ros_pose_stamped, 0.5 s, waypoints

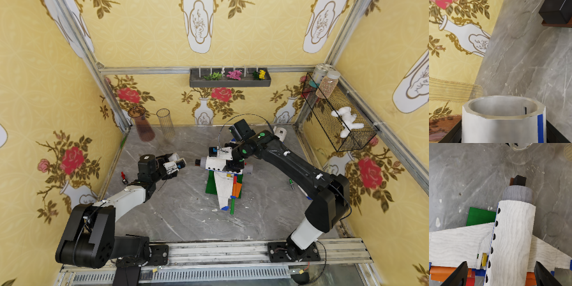R 309 -36 219, 21 48 -85, 97 -1 24, 69. L 372 208 139, 81 -38 -45, -57 -34 -74, 68. Camera -109 17 849, 64 -1 -77, -2 -100 0
right_pose: {position: {x: 0.3093, y: -0.0361, z: 0.2187}, orientation: {x: -0.664, y: -0.697, z: -0.256, w: 0.090}}
right_gripper: {position: 0.0695}
left_pose: {position: {x: 0.3724, y: 0.2082, z: 0.1394}, orientation: {x: -0.644, y: 0.556, z: -0.506, w: 0.140}}
left_gripper: {position: 0.0681}

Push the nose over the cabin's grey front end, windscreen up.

right_pose: {position: {x: 0.3089, y: -0.0364, z: 0.2187}, orientation: {x: -0.664, y: -0.697, z: -0.256, w: 0.090}}
right_gripper: {position: 0.0703}
left_pose: {position: {x: 0.3785, y: 0.1670, z: 0.1442}, orientation: {x: -0.457, y: 0.707, z: -0.520, w: 0.143}}
left_gripper: {position: 0.0536}
